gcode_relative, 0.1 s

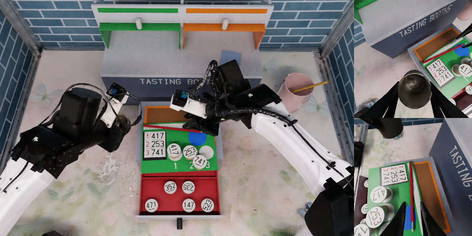R 335 -25 190, 11 67 -74, 99 -14 1, 28. L 306 156 232, 57 -29 -77, -51 -86 -6, 55. Camera 2 -4 867, 45 1 -89, 1 -100 -1

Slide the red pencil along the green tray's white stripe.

T1 G91 G1 X-0.4 Y-0.5 Z-0.2 A0.0 B0.0 C0.0 S27.5
T2 G91 G1 X0.0 Y0.0 Z0.0 A0.0 B0.0 C0.0 S49.4
